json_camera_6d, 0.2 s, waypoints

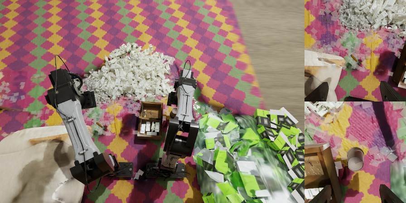R 135 20 934, -1 36 93, 98 17 -5, 70. L -300 8 773, -8 11 99, 97 -21 11, 74. Camera 969, 2 -46 -89
{"right": {"position": [0.135, 0.020, 0.934], "rotation": [0.177, -0.916, 0.359, 0.984, 0.168, -0.055], "gripper": 0.070}, "left": {"position": [-0.300, 0.008, 0.773], "rotation": [-0.215, -0.972, 0.094, 0.973, -0.205, 0.105], "gripper": 0.074}}

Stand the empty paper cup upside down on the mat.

{"right": {"position": [0.136, 0.008, 0.919], "rotation": [0.177, -0.933, 0.314, 0.984, 0.168, -0.055], "gripper": 0.070}, "left": {"position": [-0.300, 0.009, 0.773], "rotation": [-0.222, -0.970, 0.096, 0.971, -0.211, 0.111], "gripper": 0.075}}
